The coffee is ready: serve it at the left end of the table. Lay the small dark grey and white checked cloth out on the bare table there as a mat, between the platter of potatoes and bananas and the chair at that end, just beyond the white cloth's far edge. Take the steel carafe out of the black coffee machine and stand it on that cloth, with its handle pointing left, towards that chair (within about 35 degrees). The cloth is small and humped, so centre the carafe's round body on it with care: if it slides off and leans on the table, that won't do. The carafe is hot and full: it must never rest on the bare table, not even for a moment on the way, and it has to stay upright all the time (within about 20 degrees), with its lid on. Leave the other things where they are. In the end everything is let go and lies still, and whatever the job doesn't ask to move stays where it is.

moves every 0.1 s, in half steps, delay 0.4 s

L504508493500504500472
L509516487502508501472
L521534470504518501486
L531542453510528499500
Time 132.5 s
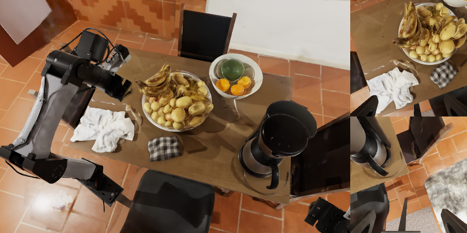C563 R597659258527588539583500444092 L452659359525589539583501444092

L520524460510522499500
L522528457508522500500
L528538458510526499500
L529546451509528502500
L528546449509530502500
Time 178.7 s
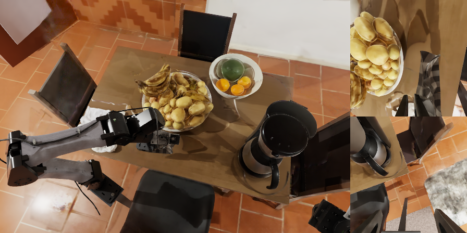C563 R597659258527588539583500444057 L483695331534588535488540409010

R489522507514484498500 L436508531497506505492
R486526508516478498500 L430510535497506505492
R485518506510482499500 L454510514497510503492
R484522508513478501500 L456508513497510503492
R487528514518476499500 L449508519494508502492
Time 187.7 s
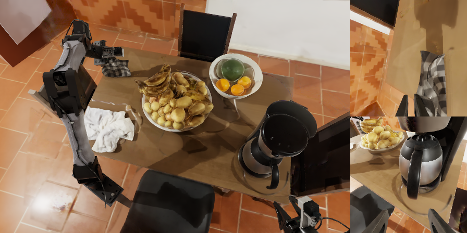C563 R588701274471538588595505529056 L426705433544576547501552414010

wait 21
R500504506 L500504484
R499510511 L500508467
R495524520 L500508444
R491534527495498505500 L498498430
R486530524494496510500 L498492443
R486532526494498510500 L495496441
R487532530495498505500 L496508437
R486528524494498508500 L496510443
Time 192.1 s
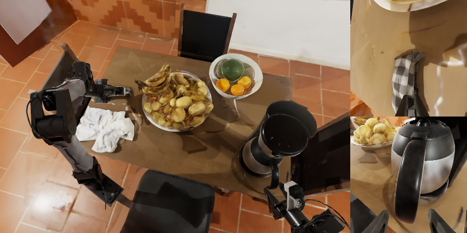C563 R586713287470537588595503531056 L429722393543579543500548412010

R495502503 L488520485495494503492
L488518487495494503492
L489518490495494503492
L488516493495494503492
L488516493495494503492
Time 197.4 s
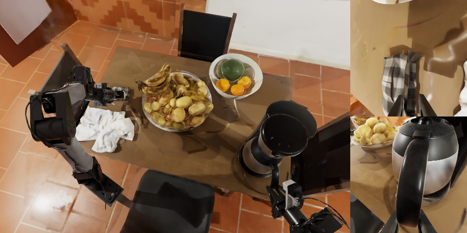C563 R586713288469538587595504532026 L427725390539581543500547412022

L501496502
L501496502
L501496502
hold
hold
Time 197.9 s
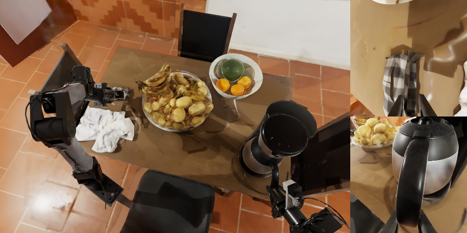C563 R586713288469538587595505532026 L427725390539581543500547412022

hold
hold
hold
hold
hold
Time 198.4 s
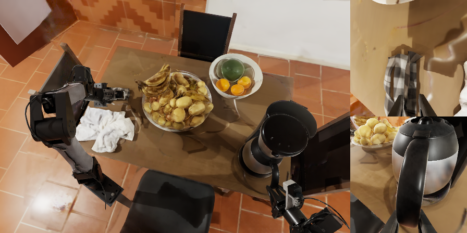C563 R586713288469538587595505532026 L427725390539581543500547412022

hold
R498496501 L501498496
R500494500 L502496491
R499488496500504500490 L502494477
R498480492 L501494463
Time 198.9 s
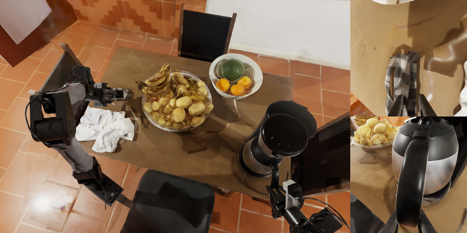C563 R586713288469538587595505532026 L427725390539581543500547412022

R489480482499514498490 L502484454
R483480475501522496490 L501476456
R480484478499532496490 L499454471501500498500
R482484488499536496490 L497438482501500498500
R483486496499540496490 L490428503495496495500
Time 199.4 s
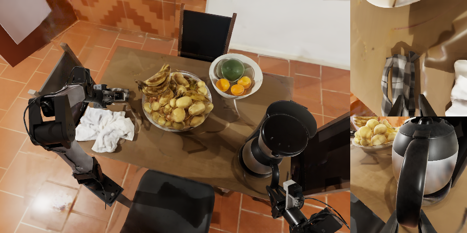C563 R583712286471538588595507529026 L427724384539583541500544410022

R486486502499542496490 L481414532492492494500
R491486504499546496490 L474412550488488493500
R495486505499548496490 L471428555479484491500
R500488508499550496490 L470444553472480489500
R504490509501554496490 L468446554470478489500
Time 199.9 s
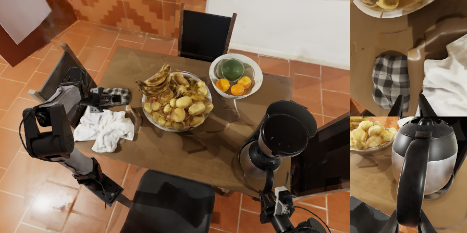C563 R576712283486538591599506513026 L426714378539586533503534406022

R506490509501556496490 L470446553472480489500
R510490508501558496490 L470448553475480490500
R514490507501560496490 L477462547481484492500
R518492506503562495490 L483476539488486493500
R522492507503564495490 L491490527495490495500
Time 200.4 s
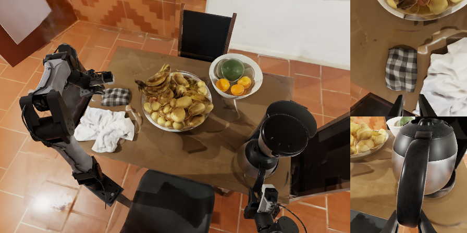C563 R568711286504540592600506494026 L420700385541590516515511402022

R527492508503564495490 L493498522499494496500
R529490509503566495490 L496500517501496496500
R531490508503568495490 L498502515503496495500
R534488510502570493490 L498502515503496495500
R534486512504570493490 L500502515
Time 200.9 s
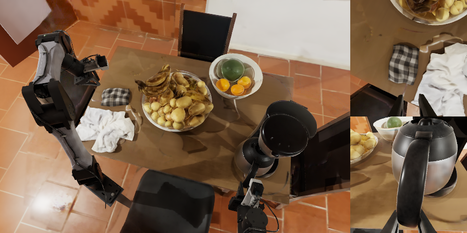C563 R560711290522540589596505473026 L418695389542590509521500402022

R531478517509568494490 L501502512
R532476519511564495490 L503500510
R532474512511552495490 L504498507
R535474514513546495490 L502496506
R535472516513542495490 L503496503
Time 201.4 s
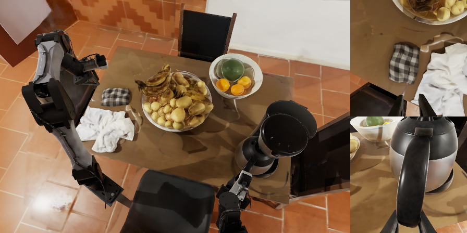C563 R556713295545543578586501449026 L417695389542590509522499403022

R532472521513540495490
R530472521513536495490
R530472519513532495490
R528470522513528495490
R527470524513528495490
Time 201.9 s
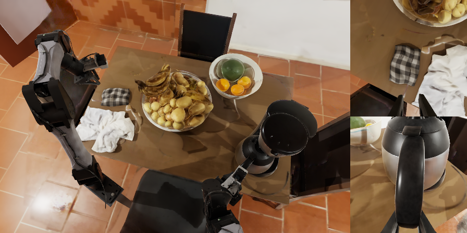C563 R555714297559543568575500434025 L417695390544589510523499403022

R525470525511526495490
R525470518511522495490
R528470513513518495490
R528470511513516495490
R528472511513516495490
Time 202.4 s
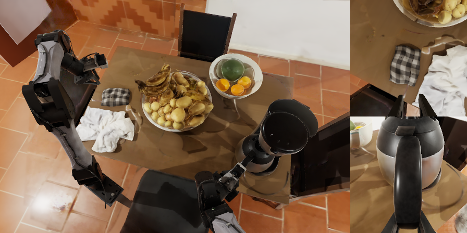C563 R554714300566543562568499427024 L417695390544589510523499403022

R528472511513516495490
R528472511513516495490
R528472511513516495490
R528470511513516495490
R528470511513516495490
R528472511513516495490
R528472511513516495490
R528472511511516495490
R528470511513516495490
R500500500500500500490
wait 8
R502498499500502500529
R502498499500502500529
R502496501501502498522
R505488503
R504486501503502495500
R506486500503502495500
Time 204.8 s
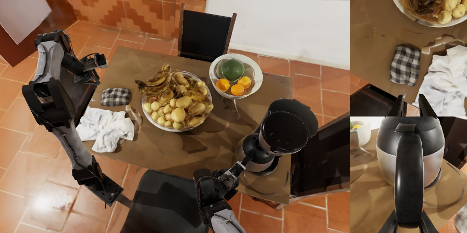C563 R554715300565545561568500427052 L417695390544589510523499403022

R504488501
R504488501
R502490499
R501492502
R501494502
